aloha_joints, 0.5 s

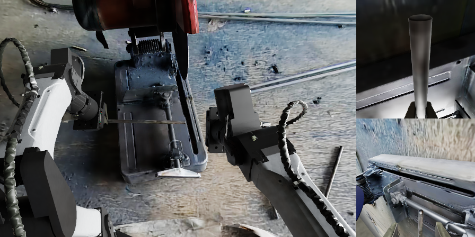R joints 37 86 69 -32 1 104, 330 40 194, 53 38 -76, -72 -26 -64, 39. L joints 31 83 66 -61 13 -79, 265 325 143, 28 -9 -96, 91 34 24, 10. Camera -3 3 742, 49 19 -85, 36 -93 0
[0.541, 1.443, 1.144, -1.069, 0.225, -1.383, 0.11, 0.651, 1.509, 1.202, -0.553, 0.015, 1.807, 0.42]

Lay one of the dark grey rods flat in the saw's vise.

[0.255, 1.354, 1.104, -0.941, 0.142, -1.668, 0.00, 0.598, 1.781, 1.625, -0.935, -0.089, 1.812, 0.43]
